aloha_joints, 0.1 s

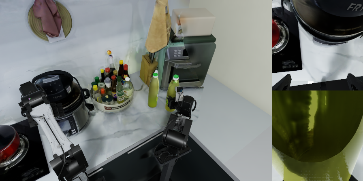R joints -50 54 8 33 -37 -5, 260 -404 160, 96 -21 -17, -23 -97 -6, 59. L joints 13 76 97 -83 7 12, 274 293 308, 47 -1 -88, 0 -100 1, 95. Camera -370 167 973, 65 -32 -68, -44 -90 0
[0.233, 1.328, 1.690, -1.457, 0.121, 0.202, 1.00, -0.877, 0.947, 0.147, 0.581, -0.647, -0.085, 0.62]

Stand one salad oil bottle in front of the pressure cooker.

[0.233, 1.328, 1.690, -1.457, 0.121, 0.202, 1.00, -0.879, 0.933, 0.184, 0.589, -0.659, -0.081, 0.19]
